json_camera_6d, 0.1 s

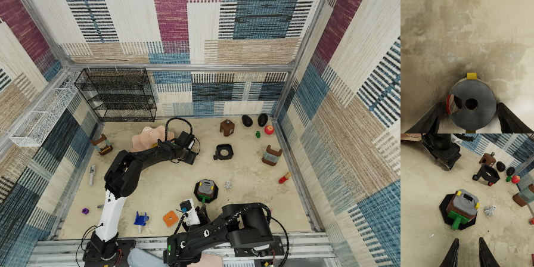R 4 305 753, 16 -44 88, 89 -32 -33, 24. L -69 129 1038, 20 24 95, 91 33 -27, 66. Camera 893, -1 -64 -77
{"right": {"position": [0.004, 0.305, 0.753], "rotation": [-0.423, -0.839, -0.342, 0.891, -0.317, -0.325], "gripper": 0.024}, "left": {"position": [-0.069, 0.129, 1.038], "rotation": [0.374, -0.916, 0.148, 0.905, 0.326, -0.272], "gripper": 0.066}}

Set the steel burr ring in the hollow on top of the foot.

{"right": {"position": [0.004, 0.305, 0.753], "rotation": [-0.423, -0.839, -0.342, 0.891, -0.317, -0.325], "gripper": 0.025}, "left": {"position": [-0.062, 0.119, 1.043], "rotation": [0.361, -0.924, 0.124, 0.905, 0.316, -0.283], "gripper": 0.067}}
